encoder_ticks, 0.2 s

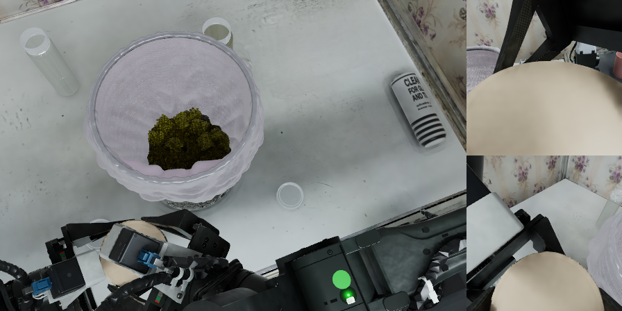R joints 88 80 79 -33 38 22, 106 87 329, 62 65 -44, 73 -69 2, 75. L joints -21 34 35 -24 63 27, 114 97 280, 8 -98 -19, -99 -6 -11, 76. Camera 13 9 835, 31 -12 -94, -35 -94 0
3055,2961,2951,1675,2475,2295,75,1809,2433,2449,1770,2759,2350,76

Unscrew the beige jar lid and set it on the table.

2986,2890,2876,1766,2171,2070,34,1805,2443,2455,1760,2760,2351,36
